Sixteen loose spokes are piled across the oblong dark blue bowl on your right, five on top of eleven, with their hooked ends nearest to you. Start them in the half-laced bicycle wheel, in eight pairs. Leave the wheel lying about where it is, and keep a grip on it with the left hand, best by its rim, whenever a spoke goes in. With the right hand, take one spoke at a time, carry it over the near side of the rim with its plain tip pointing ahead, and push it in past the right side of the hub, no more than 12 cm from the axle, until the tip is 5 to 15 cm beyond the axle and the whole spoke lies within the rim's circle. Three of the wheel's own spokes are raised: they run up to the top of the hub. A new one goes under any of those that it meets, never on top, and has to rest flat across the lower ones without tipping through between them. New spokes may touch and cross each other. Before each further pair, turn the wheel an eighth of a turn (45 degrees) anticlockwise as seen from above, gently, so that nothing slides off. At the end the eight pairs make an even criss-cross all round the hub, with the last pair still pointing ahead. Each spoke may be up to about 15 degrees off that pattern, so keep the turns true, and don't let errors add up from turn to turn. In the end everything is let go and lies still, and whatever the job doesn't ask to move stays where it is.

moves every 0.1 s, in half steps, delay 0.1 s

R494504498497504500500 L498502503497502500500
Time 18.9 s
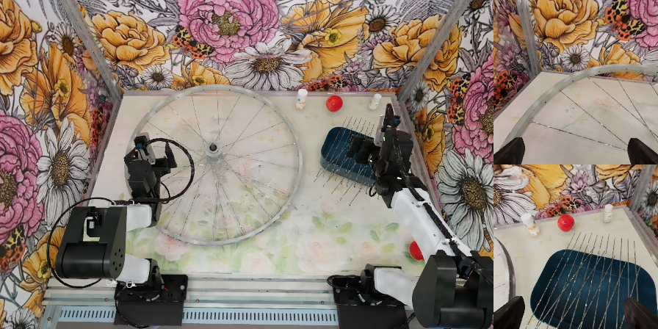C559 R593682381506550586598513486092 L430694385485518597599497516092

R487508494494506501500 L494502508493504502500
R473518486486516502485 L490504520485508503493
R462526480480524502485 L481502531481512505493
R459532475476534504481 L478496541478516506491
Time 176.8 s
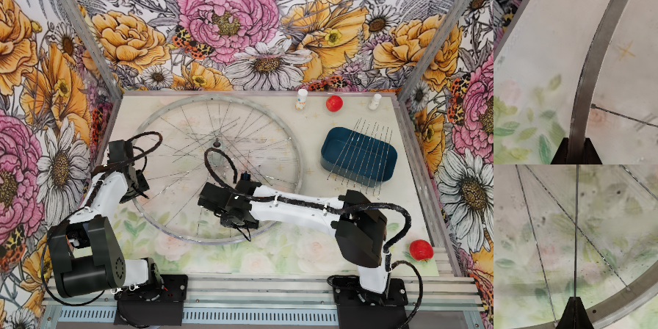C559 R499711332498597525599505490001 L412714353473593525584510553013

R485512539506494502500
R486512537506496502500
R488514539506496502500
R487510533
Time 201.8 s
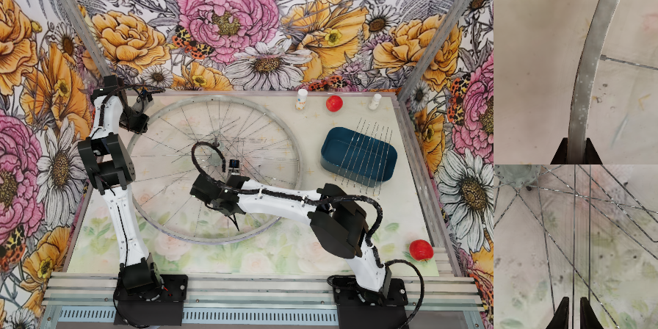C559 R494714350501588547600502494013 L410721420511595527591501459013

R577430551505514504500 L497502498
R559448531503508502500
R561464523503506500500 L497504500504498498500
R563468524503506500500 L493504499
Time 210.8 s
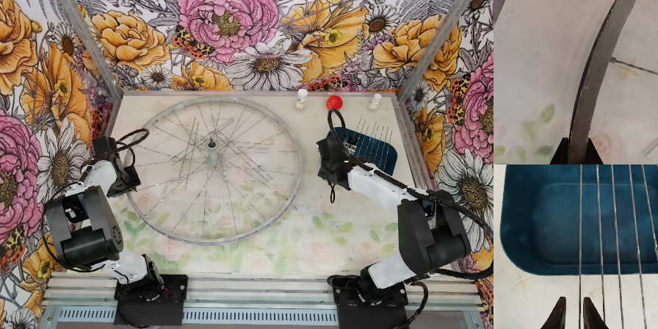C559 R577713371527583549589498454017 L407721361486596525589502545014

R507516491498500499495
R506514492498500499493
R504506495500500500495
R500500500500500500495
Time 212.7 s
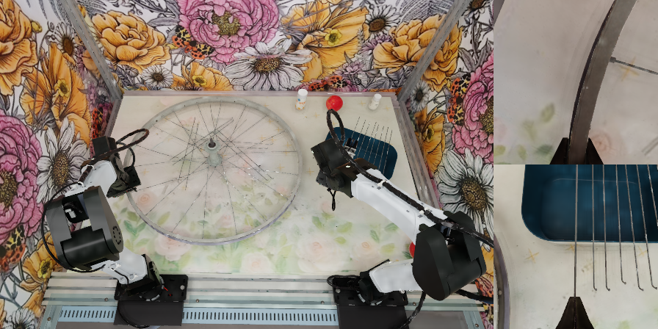C559 R573704362527584548590497456001 L407721361486596525589501545014

R500486497
R498484499
R497484500
R498484503
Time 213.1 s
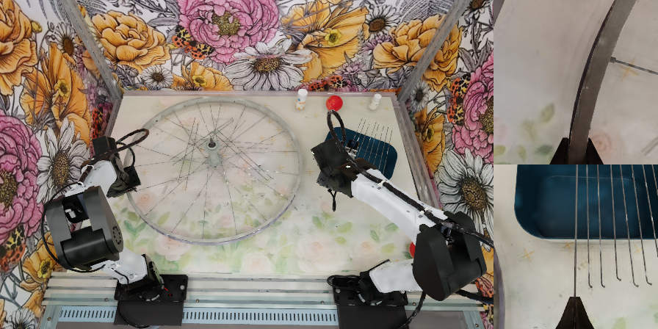C559 R574704361528584547589496454001 L407721361486596525589501545014

R496488505
R498494503
hold
hold
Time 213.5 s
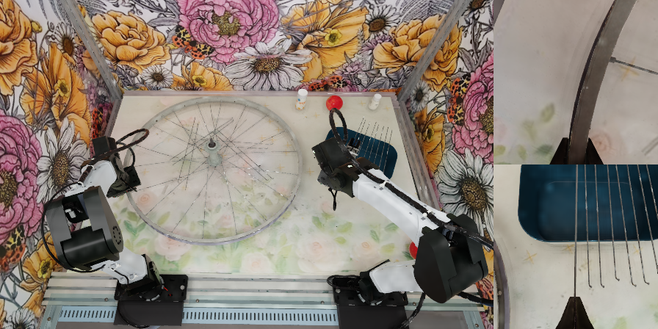C559 R574702361528583548588497453001 L407721361486596525589501545014

hold
R481500488499496502500
R466502476499492502500
R447502458497486500500
R440504447496484502500
R439508439494484501500
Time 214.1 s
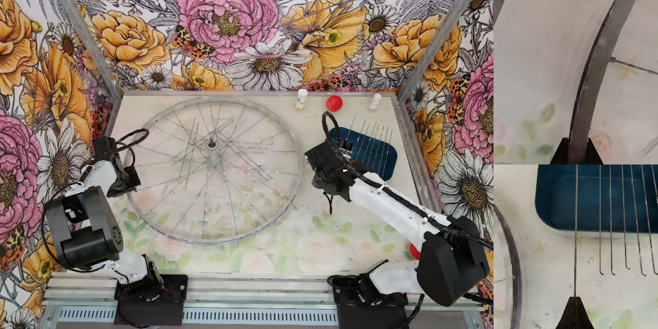C559 R567701358524583550591499459001 L407721361486596525589501545014

R441512436493486499500
R444516436492486497500
R448516436492488497500
R449514439492488497500
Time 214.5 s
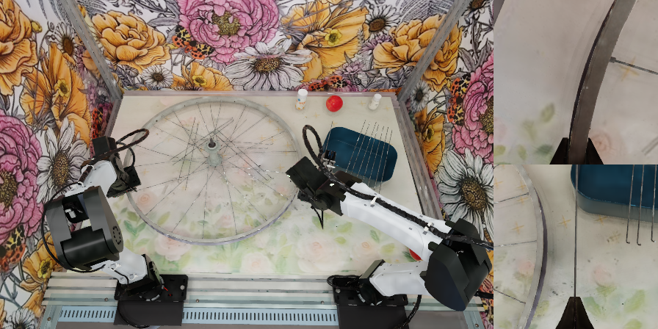C559 R554700349516584552596500471001 L407721361486596525589501545014

R446512442492488497500
R442510444492488497500
R437510448495488496500
R437514448494488495500
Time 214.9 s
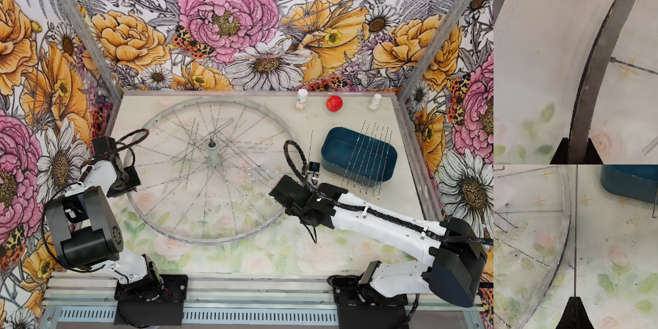C559 R543700340509585552598501481001 L407721361486596525589501545014

R440514447495488493500
R463514463495494493500
R462514465495496493500
R457514461495494493500
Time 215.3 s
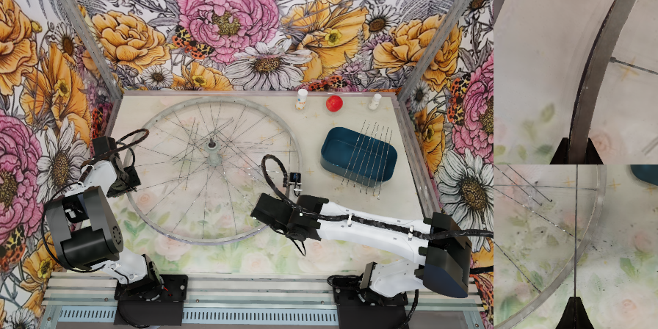C559 R532700332504586551599502489001 L407721361486596525589501545014

R442514454495492493500
R454514459496492492500
R454516461496496492500
R454516459497500490500
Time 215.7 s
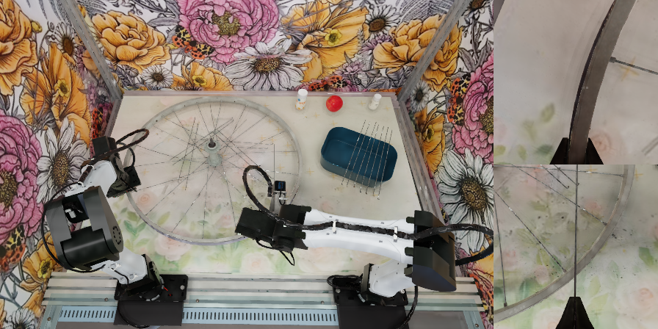C559 R522700326500586551600502495001 L407721361486596525589501545014

R441516451497500490500
R460518463499502492500
R463518466499504492500
R462518465499506489500
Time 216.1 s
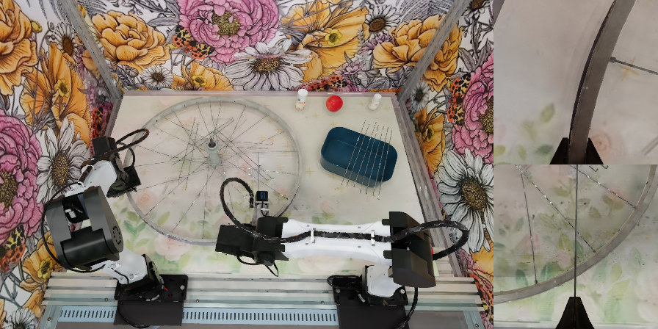C559 R511700318498587550600503498001 L407721361486596525589501545014

R453516463501504488500
R447520454501502488500
R455522454500504487500
R466522466500504487500
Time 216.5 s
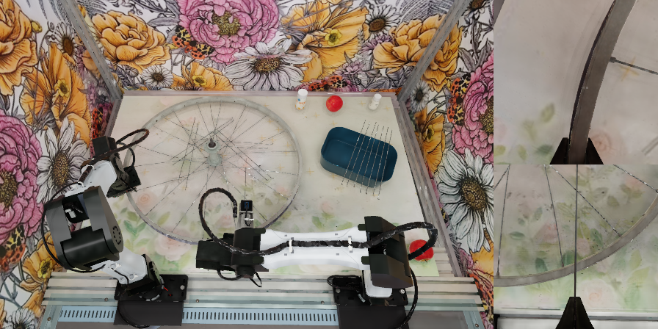C559 R500700312497587550600504498001 L407721361486596525589501545014

R474524475501504486500
R484524482500504484500
R493524512502504484500
R503524538502504484500
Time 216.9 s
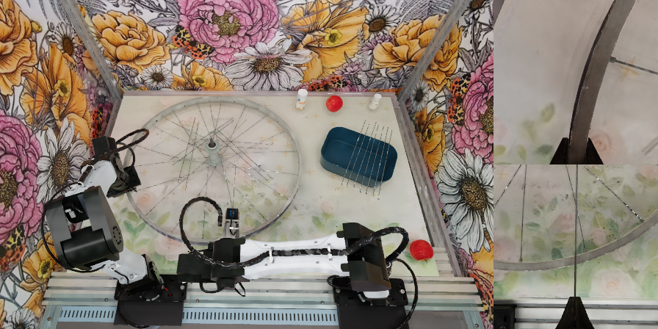C559 R492700307497587550600505497001 L407720361486596525589501545014

R517526566502502484500
R519526589502502484500
R516528602504498485500
R513528571503496487500
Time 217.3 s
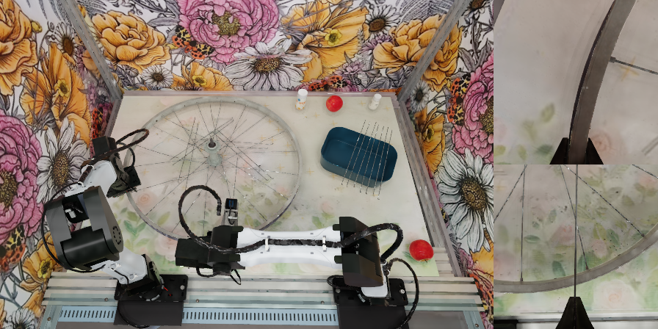C559 R492700316500587550600504493001 L407720361486596525589501545014

R509536566501492486500
R511542570501492486500
R513550584500492484500
R516552574500494484500
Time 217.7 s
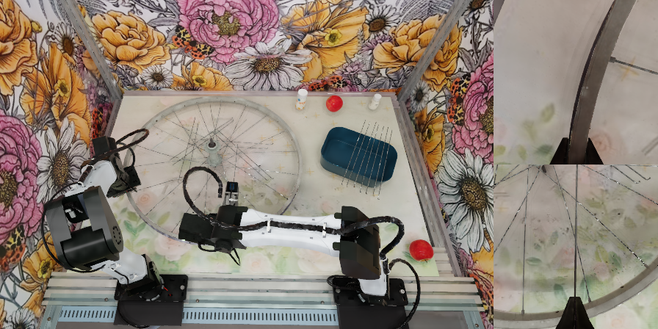C559 R492700327499586552600505493001 L407720361486596525589501545014

R514558570497494485500
R510560559496492486500
R510562556494492485500
R509558543493494487500
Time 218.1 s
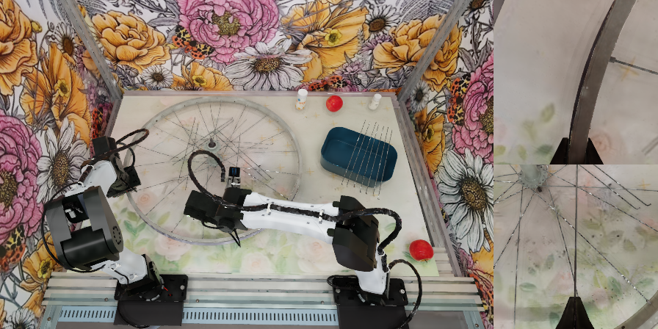C559 R494702339501585553600504493001 L407720361486596525589501545014

R510560533491494488500
R506560522492494491500
R504560518492494491500
R509564515490494490500
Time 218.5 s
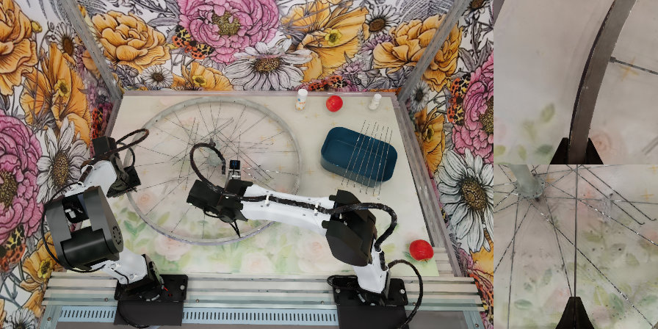C559 R494704345501584554600503493001 L407720361486596525589501545014

R510564513489494489500
R511562509489496489500
R509560507490496490500
R509562507490496490500
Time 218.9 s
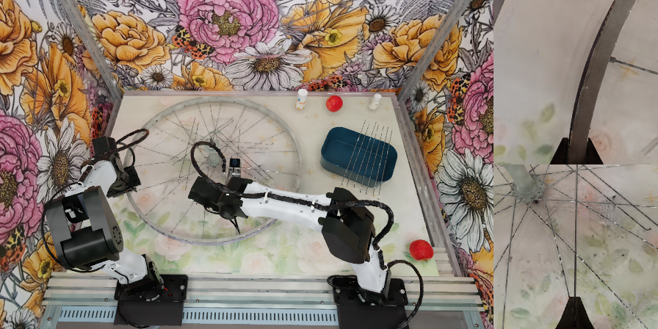C559 R494707348501585553600503494001 L407720361486596525589501545014

R511560506490496490500
R512556504490496490500
R513552500490496490500
R512550497490496490500
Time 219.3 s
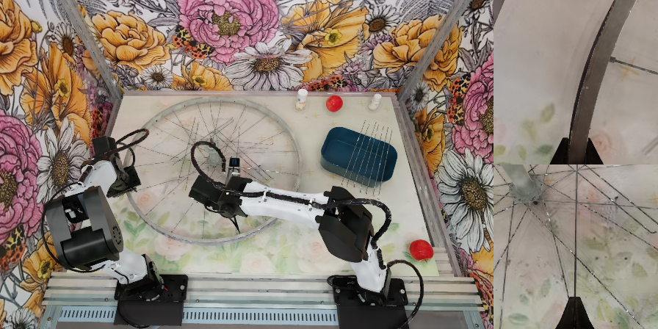C559 R493708349501585553600503494001 L407720361486596525589501545014

R512550497490498490500
R514548496490498490500
R514542496490498490500
R508526496492498494500
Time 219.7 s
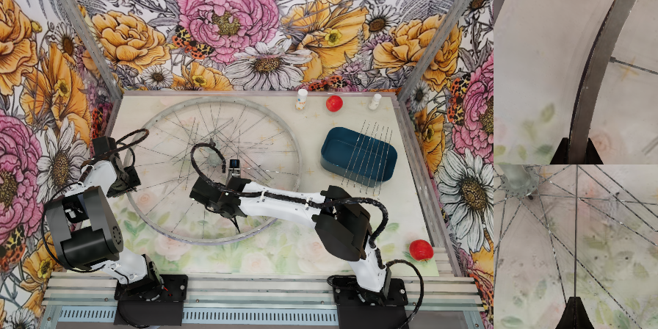C559 R494712349503586551600500495001 L407720361486596525589501545014

R501508498
hold
hold
hold
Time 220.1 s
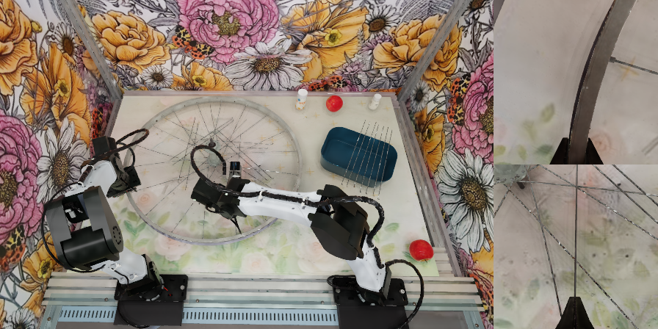C559 R495715349504587549600498496001 L407720361486596525589501545014

hold
R499500502
R497504500
R497508500
R496514499
R496514499503500500514
R498514499501500498508
R500510497501500498507
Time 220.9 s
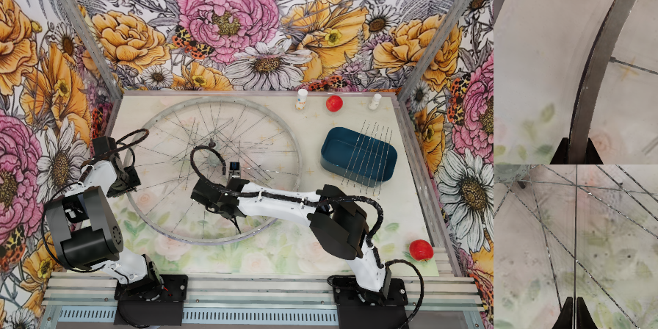C559 R495716349504587549600498496008 L407720361486596525589501545014

R500508497
R498504499 L500500500500500500514
R498500499 L500502500500500500506
R500482500 L497500498499500502518
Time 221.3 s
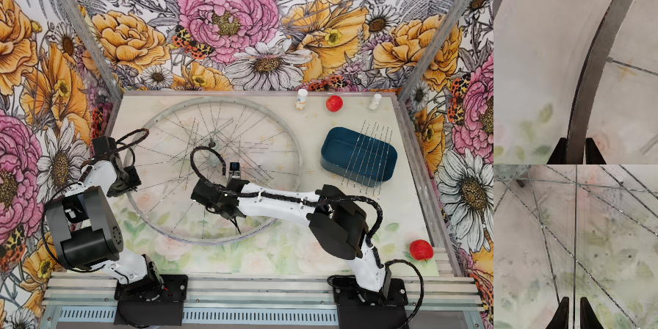C559 R495716349504587549600498496011 L407720361487596526589499545021

R499466502 L492502491495500506512
R501442506 L492490491495500506510
R501420511 L490480490495500506500
R527424521503504502500 L491458493495500506500
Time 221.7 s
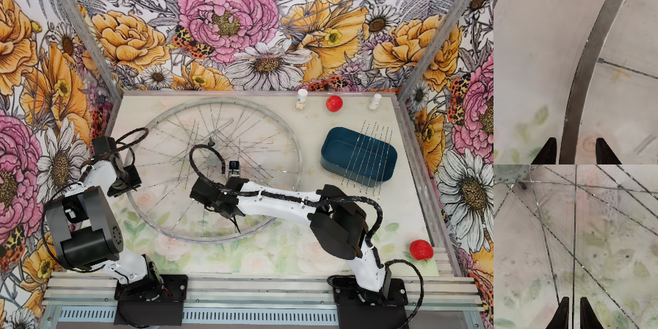C559 R494714349504587549600498496011 L408720362489595527589498545036

R549432531503508502500 L488440499495502506500
R574444538504512501506 L486442514498508506500
R585454541504512501506 L484458518496514505500
R587464541504512501500 L486478517492520504500
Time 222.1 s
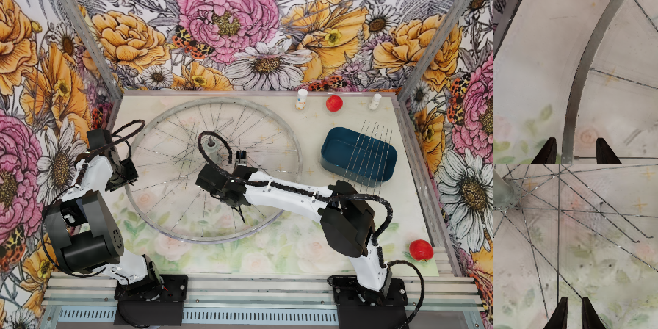C559 R501708354507587549600497491016 L407712364488595530590498544036

R562468531506508502500 L487492510490518503500
R558468530506508505500 L485504516490520503500
R558468530508508506500 L483510522489524501500
R572466534508510506500 L481508534490526503500
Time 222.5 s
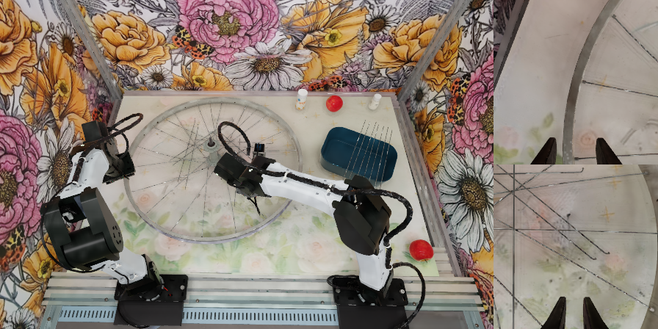C559 R514708359513587547599494485017 L406709368490595531593498536036

R558466530509508507500 L482506526493522502500
R556466529509508507500 L485506526493522502500
R559468526509506507500 L486508527493524502500
R571470526511508506500 L483510538493526502500
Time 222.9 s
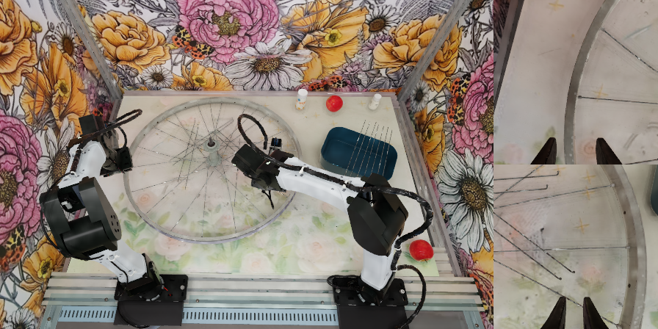C559 R525707363516587547598494479017 L405709374493595532597498526036

R560468524509508507500 L485512529493522502500
R558468520509508507500 L486514527493520499500
R559468519509506507500 L489516530493520499500
R576472517509508505500 L488516539493522499500
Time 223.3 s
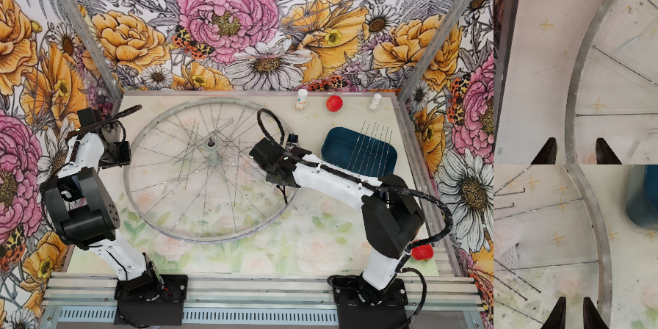C559 R537707366519586547596494473017 L403709380497594533599498516036

R560472514508506506500 L491518528493518499500
R557472512509506507500 L492518527493520499500
R559474509509506507500 L495518526493520499500
R576476507509508505500 L493518535493522499500
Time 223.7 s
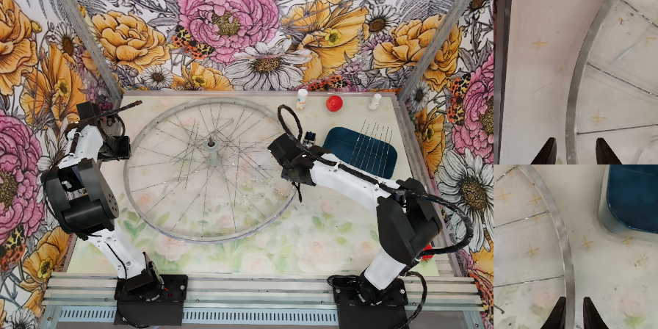C559 R549706368522586547594494468017 L403709386500594533600497508036

R557474509509506505500 L493518525493518499500
R555476508511504506500 L499520524491518498500
R559482506511504506500 L501522524491518498500
R577484502509506505500 L502522532491520498500
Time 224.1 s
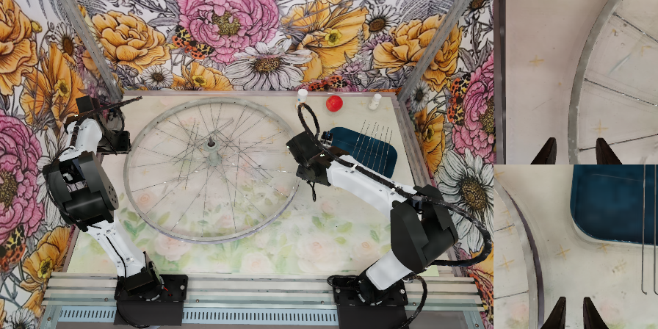C559 R560706368524585546593494463017 L402709392503594534600497500036

R558480507509506505500 L503524522491518498500
R552482508511504506500 L505524527491520498500
R555490508511502506500 L508524532491522498500
R570496502511504506500 L509524540491524498500
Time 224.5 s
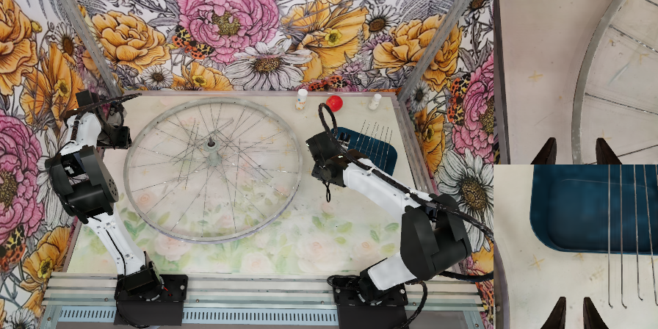C559 R572707368527585545590494458017 L401710397506594534600496494036

R556504506511502506500 L516528548491528498500
R530508511512498504500 L520530546490532497500
R506502515512494504500 L518530529490526497500
R495492516511494506500 L520530523490524497500
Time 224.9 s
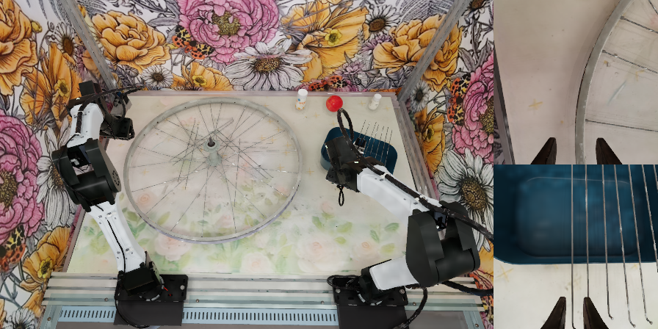C559 R582711366529585544589494454017 L402710407510593534598496482036

R494484518511496506500 L520530516488522496500
R493484515511498506500 L518528522490520497500
R496484512509498505500 L519530518490520497500
R495484509509498505500 L517532508488518499500
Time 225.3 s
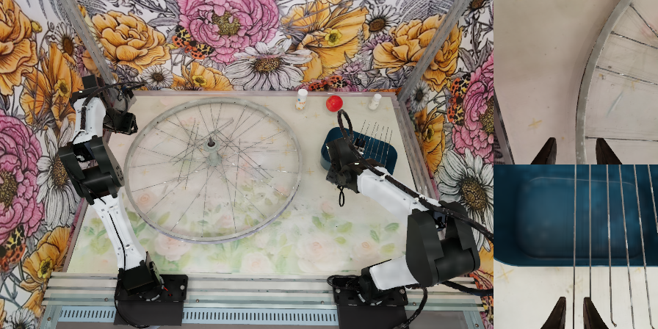C559 R582711367527585546590495456017 L404710413513593533597496474036

R497486508508498503500 L513532506488516499500
R499488504506500502500 L513532506490514497500
R500492503 L512532501490512497500
L512532501490512497500
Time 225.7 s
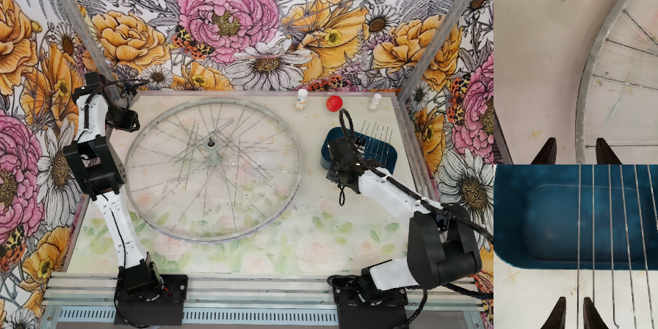C559 R582710368526584548590498456017 L405711416515593532595495469036

L513532503488512499500
L512530501491510498500
L511532496488508499500
L510532490488508499500
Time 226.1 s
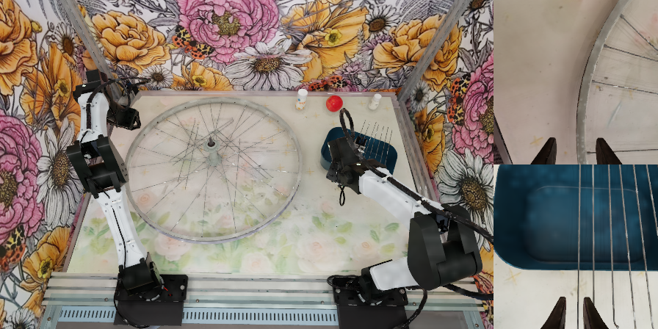C559 R582709368526583549590498456017 L405711418516593532594495466036

L507532491488506499500
L507532491491506498500
L506532492491506498500
L506528492491504498500
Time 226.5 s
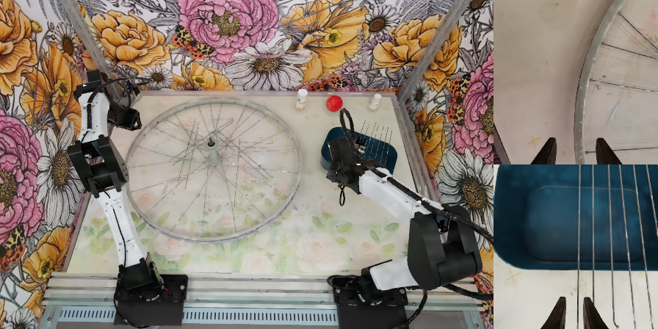C559 R582709368526583549590498456017 L406712417517594530594494465036

L505522494493502499500
L502508497
L500494500
L496490502
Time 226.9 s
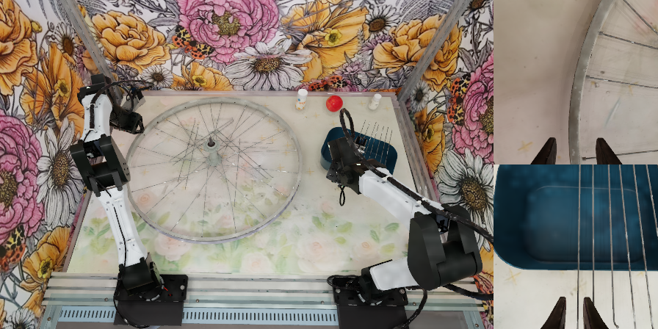C559 R582709368526583549590498456017 L407716416519595526593492464036

L496490502
L496492502
L496492502
L497494500
L497494500
L497494500
L497494500
L497494500
L497494500
L497494500
L497494500
L497494500
L499494502
L500494500
L500494500
